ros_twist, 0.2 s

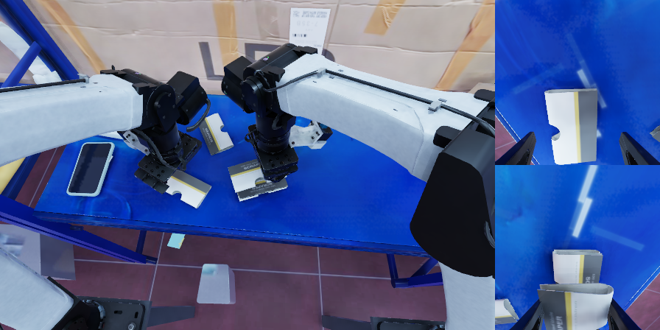R 309 -16 71, -2 -2 -100, -94 -35 2, 61. L 296 198 49, 3 15 -99, 89 -46 -4, 85. Camera 49 2 559, 47 6 -88, 6 -100 -3

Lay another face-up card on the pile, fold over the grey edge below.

right_twist: {linear: {x: -0.003, y: -0.002, z: -0.014}, angular: {x: 0.00, y: -0.02, z: 0.01}}
right_gripper: {position: 0.045}
left_twist: {linear: {x: 0.000, y: 0.001, z: -0.006}, angular: {x: 0.00, y: -0.02, z: 0.00}}
left_gripper: {position: 0.085}
